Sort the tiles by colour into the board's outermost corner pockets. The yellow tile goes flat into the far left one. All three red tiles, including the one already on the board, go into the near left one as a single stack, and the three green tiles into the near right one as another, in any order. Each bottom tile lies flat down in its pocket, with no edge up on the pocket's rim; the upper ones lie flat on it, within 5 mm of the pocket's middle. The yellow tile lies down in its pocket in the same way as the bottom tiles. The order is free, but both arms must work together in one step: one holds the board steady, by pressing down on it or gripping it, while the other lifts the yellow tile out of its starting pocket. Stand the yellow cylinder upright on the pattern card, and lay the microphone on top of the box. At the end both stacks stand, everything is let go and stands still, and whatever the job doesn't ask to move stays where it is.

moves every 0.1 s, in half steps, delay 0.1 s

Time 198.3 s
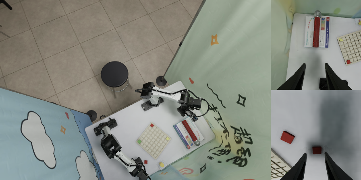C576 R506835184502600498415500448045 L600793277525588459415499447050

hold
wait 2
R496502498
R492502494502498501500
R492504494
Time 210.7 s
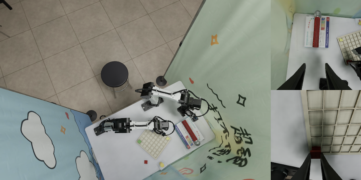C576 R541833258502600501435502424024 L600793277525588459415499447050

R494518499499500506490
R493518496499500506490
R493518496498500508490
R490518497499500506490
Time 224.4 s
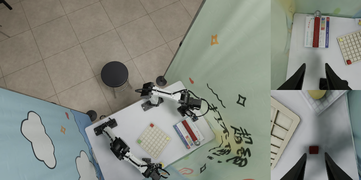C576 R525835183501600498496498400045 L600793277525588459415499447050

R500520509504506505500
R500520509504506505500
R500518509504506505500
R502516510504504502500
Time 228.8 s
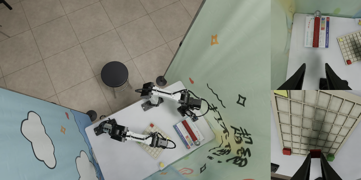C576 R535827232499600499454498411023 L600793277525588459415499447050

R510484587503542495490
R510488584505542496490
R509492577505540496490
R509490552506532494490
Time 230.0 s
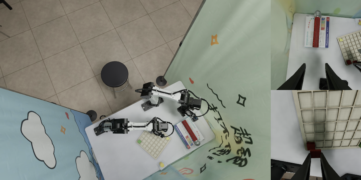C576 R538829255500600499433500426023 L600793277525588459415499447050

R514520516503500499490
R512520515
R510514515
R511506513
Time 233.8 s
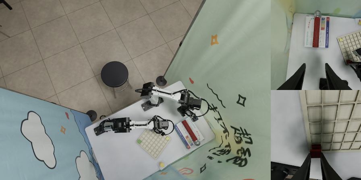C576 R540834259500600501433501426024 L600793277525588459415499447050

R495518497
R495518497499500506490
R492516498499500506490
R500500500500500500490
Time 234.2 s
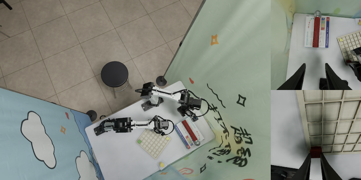C576 R539836259499600501433500426024 L600793277525588459415499447050

R500500500
hold
hold
R500498500500500500514
R500498500500500500514
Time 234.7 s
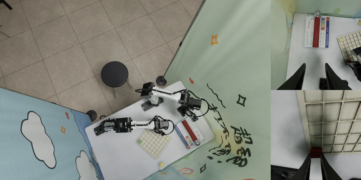C576 R540836259499600501433500426025 L600793277525588459415499447050

R504480500501500494511
R507462499501500489500
R509448500501500485500
R512434499501500480500
R501418494500500482500
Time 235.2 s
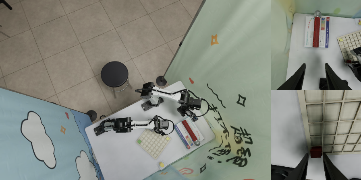C576 R540835259499600501433500426036 L600793277525588459415499447050

R489410487499500484500
R467404476498498495500
R444402466499496506500
R425404458499492515500
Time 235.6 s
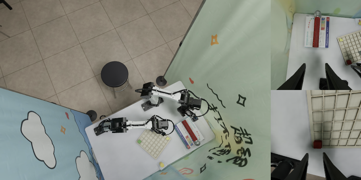C576 R540825259507600501433505426036 L600793277525588459415499447050

R411406450497490519500
R416428458498492517500
R427448471498492512500
R442464476498492508500
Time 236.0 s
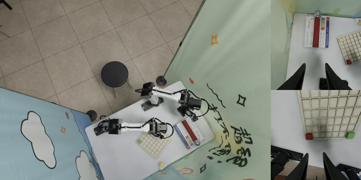C576 R533815253501600501434502425036 L600793277525588459415499447050

R448474479499494506500
R449480477499496506500
R446484478498496508500
R451484481499496506500
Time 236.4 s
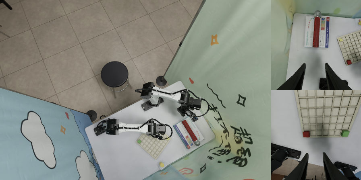C576 R530813252501600501435501424036 L600793277525588459415499447050

R456486486499496506500
R461486488499498506500
R464486488499498506500
R464486488499498506500
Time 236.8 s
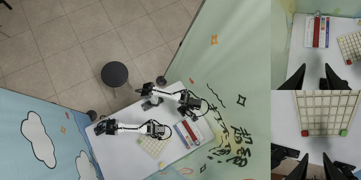C576 R529813251501600501436501424036 L600793277525588459415499447050

R465486488499498506500
R465486488499498506500
R465486488499498506500
R465486488
R465486488
R469488490
R478492495
R488498498
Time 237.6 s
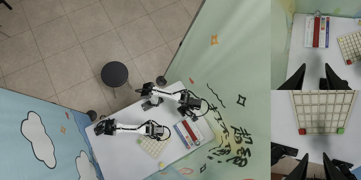C576 R526811250499600501436500423036 L600793277525588459415499447050

R492502498
R495502497
hold
hold
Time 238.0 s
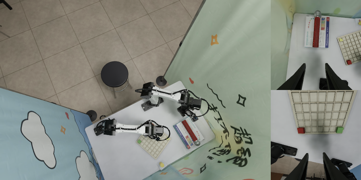C576 R525811250498600501436500423036 L600793277525588459415499447050

hold
hold
hold
hold
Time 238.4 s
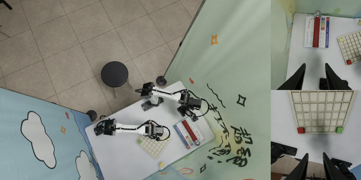C576 R525811250498600501436500423036 L600793277525588459415499447050

hold
hold
hold
hold
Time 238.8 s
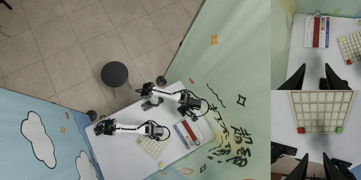C576 R525811250498600501436500423036 L600793277525588459415499447050

hold
hold
hold
hold
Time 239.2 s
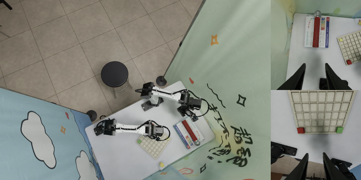C576 R525811250498600501436500423036 L600793277525588459415499447050

done
